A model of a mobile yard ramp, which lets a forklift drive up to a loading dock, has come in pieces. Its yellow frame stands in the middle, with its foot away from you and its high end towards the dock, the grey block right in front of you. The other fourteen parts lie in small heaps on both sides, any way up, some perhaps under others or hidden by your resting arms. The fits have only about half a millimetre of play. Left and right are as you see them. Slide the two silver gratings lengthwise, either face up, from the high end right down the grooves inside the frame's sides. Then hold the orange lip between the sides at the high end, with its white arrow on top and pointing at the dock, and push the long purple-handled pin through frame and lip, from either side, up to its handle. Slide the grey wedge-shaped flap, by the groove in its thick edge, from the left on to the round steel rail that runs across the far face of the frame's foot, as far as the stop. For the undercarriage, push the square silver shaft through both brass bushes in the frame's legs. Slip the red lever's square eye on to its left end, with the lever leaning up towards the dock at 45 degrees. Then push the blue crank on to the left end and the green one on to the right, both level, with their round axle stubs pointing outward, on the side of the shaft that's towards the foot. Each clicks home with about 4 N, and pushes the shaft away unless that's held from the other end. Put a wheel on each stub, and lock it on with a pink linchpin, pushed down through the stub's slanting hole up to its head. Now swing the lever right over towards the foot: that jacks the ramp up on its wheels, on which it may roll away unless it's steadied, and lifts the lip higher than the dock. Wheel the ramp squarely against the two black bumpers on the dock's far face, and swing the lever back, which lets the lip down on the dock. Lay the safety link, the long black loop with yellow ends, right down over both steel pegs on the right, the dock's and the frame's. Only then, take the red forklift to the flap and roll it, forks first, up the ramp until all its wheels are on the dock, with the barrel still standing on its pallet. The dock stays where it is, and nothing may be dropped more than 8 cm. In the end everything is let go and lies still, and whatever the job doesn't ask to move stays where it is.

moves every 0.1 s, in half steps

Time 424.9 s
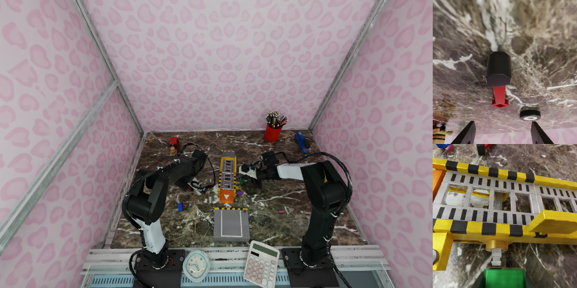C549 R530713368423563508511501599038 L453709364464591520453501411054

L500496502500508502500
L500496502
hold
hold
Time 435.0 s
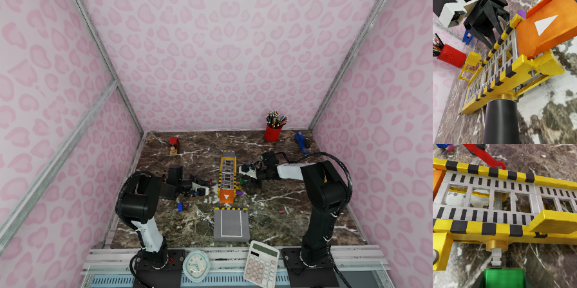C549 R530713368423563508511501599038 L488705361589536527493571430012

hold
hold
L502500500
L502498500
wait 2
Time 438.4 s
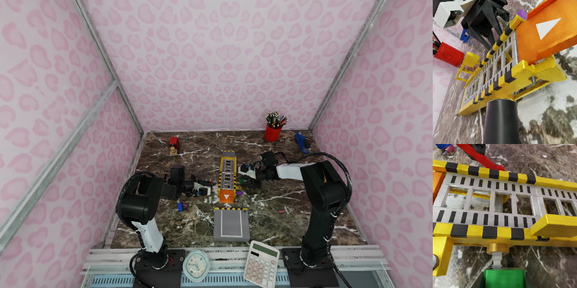C549 R529713367423563508511502599038 L490705361589537528493569428012

R482500504 L514496499505502497490
R482500504 L514496497
R482500504 L512498497
R484498503 L510498498
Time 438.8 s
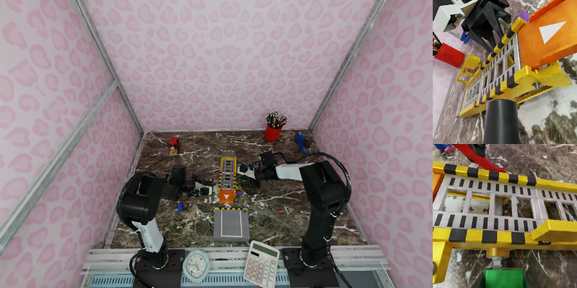C549 R528714367423563508511501599038 L491705361588537528493569428012

R484498503 L507498496
R486498503 L507498496503504497490
R486500503 L505500497503504497490
R488500503 L505500497503504497490
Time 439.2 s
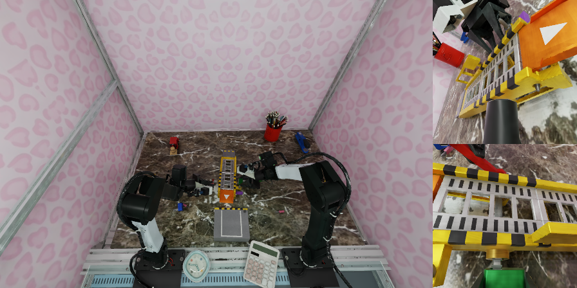C549 R527714367423563508511501599038 L492705361588537528493569428012

R488502503 L505502497503504497490
R490504502 L505506497503504497490
R492506502 L505506497503504497490
R496504501 L503506497503504497490
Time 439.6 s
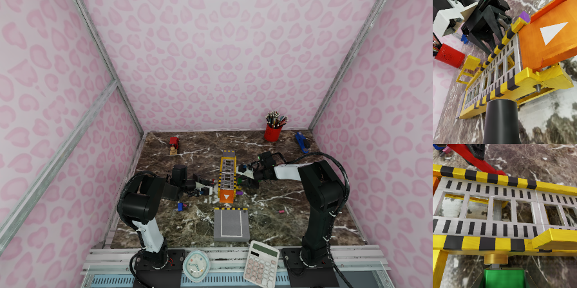C549 R526714368423563508511501599038 L492705361589537528493570429012

R498504500 L503506495
L501506496
L501506496
L502506498
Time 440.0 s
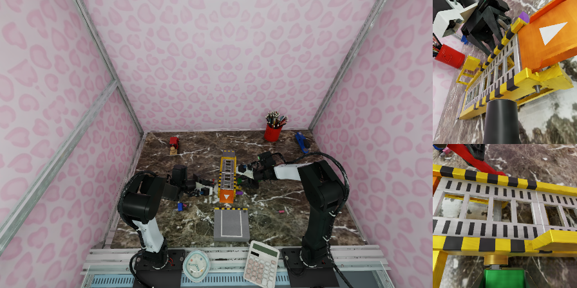C549 R526714368423563508511501599038 L492705361589537528493570429012

L502506498
L502504498
L500504498
L500504498
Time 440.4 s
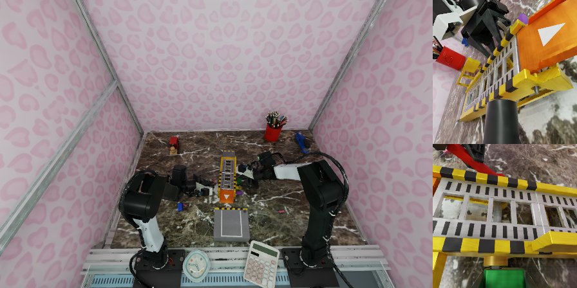C549 R526714368422563508511501599038 L493705361590535527493571430012

L500504498
hold
L498504498
hold
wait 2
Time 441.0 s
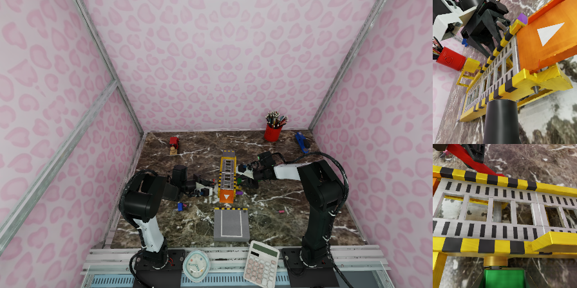C549 R526714368422563508511501599038 L493705361590535527493571430012

hold
L500498498
L502496498
L502496498
L500496498
L503496497
L507496496
L514496497
L518496496
L516496499
L518496498
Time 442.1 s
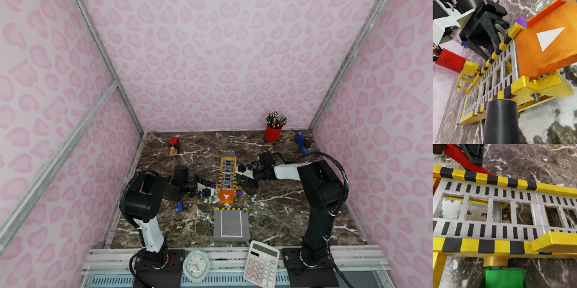C549 R526714368422563508511501599038 L494705361590536527492571431012

L518496498
L516496499
L512496499
L508496498
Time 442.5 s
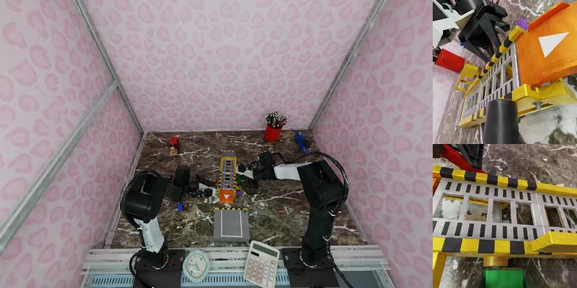C549 R526714368422563508511501599038 L496705361589536527492571430012

L506496499
L506496499
L506496499
L504496499
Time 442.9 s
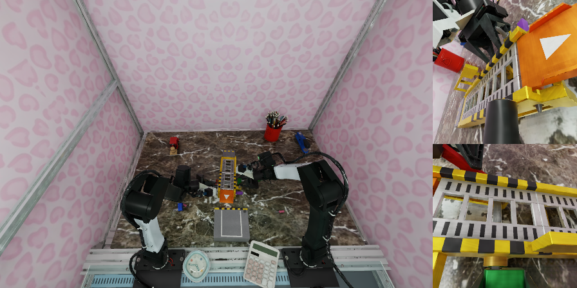C549 R526714368422563508511501599038 L496705361589536527493571430012

L502496500
hold
hold
hold
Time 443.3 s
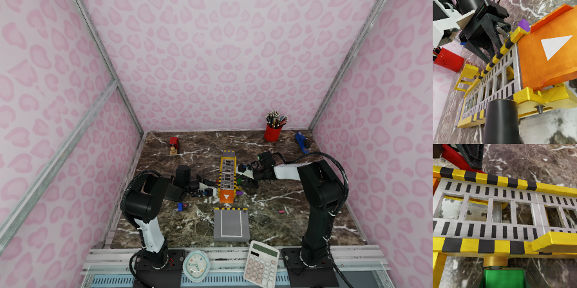C549 R526714368422563508511501599038 L496705361589536527493570429012

L500498500500500500514
L496500501500500500508
L496500501500500500506
L495500503
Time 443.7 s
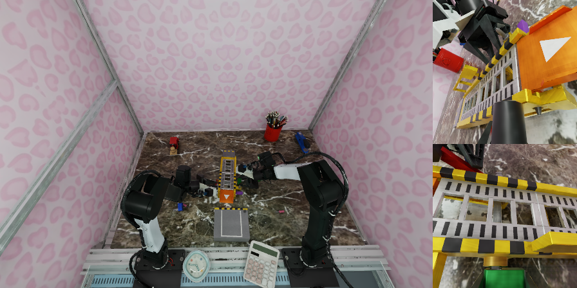C549 R526714368422563508511501599038 L497705360589536527493570429019

L493498504
L490496502
L486496501
L483494498
L477488497
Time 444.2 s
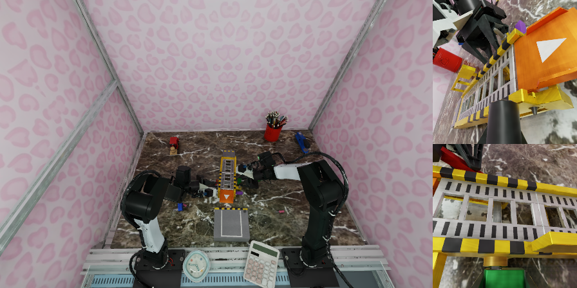C549 R526714368422563508511501599038 L496705360589537526493569428019

L471484496
L464480494500498500500
L461480488496498499500
L457478481485494499500
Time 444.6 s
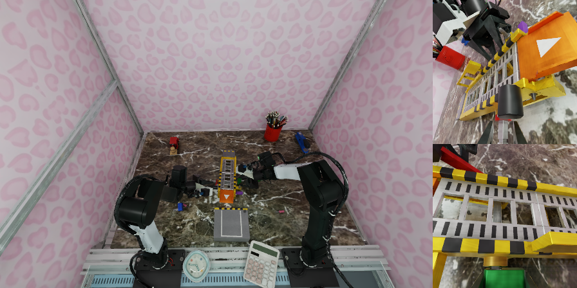C549 R526714368422563508511501599038 L492702359589537528495568427019

L452476478477490497500
L450476470466484495500
L450478466456480493500
L452482466449476493500
